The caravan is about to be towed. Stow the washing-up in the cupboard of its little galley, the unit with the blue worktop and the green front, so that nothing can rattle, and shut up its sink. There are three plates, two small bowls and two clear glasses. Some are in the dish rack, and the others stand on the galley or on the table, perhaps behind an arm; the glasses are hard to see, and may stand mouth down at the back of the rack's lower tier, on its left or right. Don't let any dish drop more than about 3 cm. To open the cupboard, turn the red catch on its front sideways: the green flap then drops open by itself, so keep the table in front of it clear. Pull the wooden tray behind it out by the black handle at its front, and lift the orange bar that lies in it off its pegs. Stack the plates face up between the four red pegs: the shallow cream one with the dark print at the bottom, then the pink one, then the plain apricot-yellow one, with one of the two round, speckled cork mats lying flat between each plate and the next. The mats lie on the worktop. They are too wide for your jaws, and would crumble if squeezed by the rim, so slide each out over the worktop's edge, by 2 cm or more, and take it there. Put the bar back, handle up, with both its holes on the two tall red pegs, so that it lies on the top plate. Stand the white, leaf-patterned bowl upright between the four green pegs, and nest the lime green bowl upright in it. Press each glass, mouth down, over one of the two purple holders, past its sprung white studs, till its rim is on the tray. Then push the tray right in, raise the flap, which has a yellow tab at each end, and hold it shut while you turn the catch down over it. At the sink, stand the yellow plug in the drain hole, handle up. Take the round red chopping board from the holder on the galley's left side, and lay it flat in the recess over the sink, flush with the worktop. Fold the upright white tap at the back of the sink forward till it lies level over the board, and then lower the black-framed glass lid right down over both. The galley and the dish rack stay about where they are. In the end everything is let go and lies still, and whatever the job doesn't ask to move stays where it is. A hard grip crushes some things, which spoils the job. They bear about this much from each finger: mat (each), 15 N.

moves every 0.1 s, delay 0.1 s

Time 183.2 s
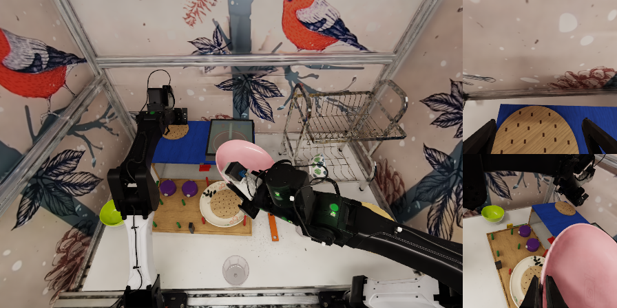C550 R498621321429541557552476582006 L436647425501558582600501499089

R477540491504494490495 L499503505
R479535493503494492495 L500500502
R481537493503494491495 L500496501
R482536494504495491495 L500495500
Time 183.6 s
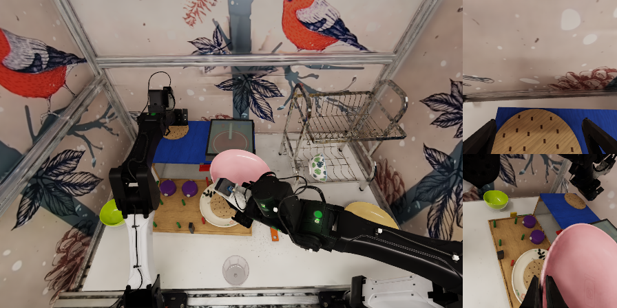C550 R494631318431548555546469583006 L436649426501557582600500498089

R480542491504494490495 L500496499
R482536492503494492495 L500497499
R483538493503494491495 L500498499
R483538493504495491495 L500497499
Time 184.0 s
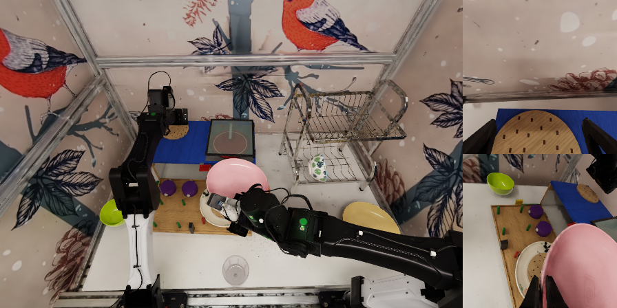C550 R492642316434553553539464585006 L436649426501557582600500498089

R481544491504494490495 L500498499
R484537493503495491495 L500498499
R485536498502496493495 L500498499
R484530503503497496495 L500498499
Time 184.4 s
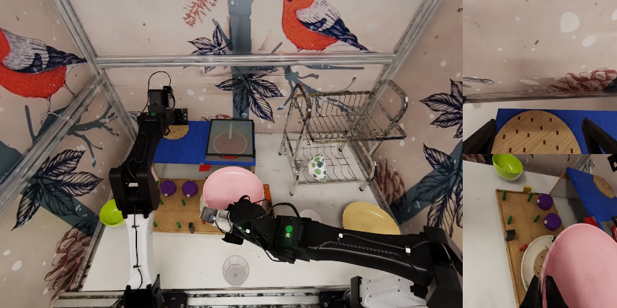C550 R489653314437558552532459585006 L436649426501557582600500498089

R483531504502496496495 L500498499
R485529503502496496495 L500498499
R487524504501497498495 L500498499
R488520505 L500498499
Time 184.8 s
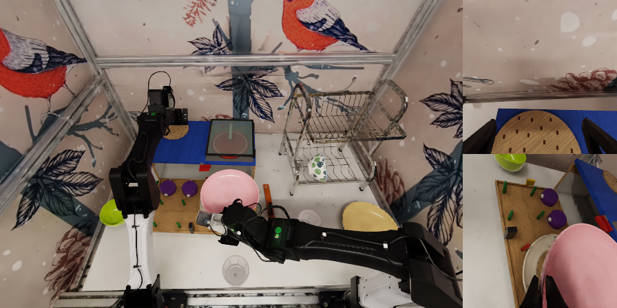C550 R486660315439560552529456585006 L436649426501557582600500498089

R488519505 L500498499
R488519504 L500498499
R489519504500497499495 L500498499
R490519504500497499495 L500498499
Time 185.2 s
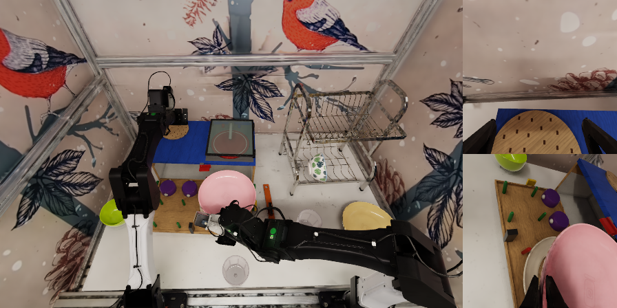C550 R484662316439559552529456585006 L436649426501557582600500498089

R491518505 L500498499
R491517504
R492516503500497499495
R493514501499497499495
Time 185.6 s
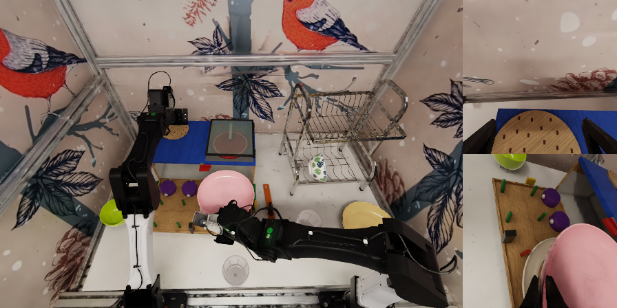C550 R483664317439559552530456585006 L436649426501557582600500498089

R494513500499497499495
R494512500499497499495
R495512500499497499495
R495512500499497499495
